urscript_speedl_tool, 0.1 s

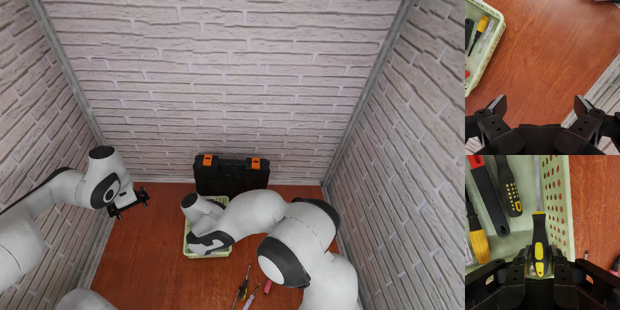R -45 1060 478, 30 95 -3, 95 -30 -8, 22. L -370 843 497, 0 100 0, -83 0 -56, 85. Camera 1157, 1 73 69, 100 -1 0

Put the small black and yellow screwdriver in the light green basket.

speedl(in_tool([-0.002, -0.008, 0.035, 0.00, 0.00, 0.00]), a=5) # right
rq_move(254) # right
speedl(in_tool([0.000, 0.000, 0.000, 0.00, 0.00, 0.00]), a=5) # left
rq_move(0) # left
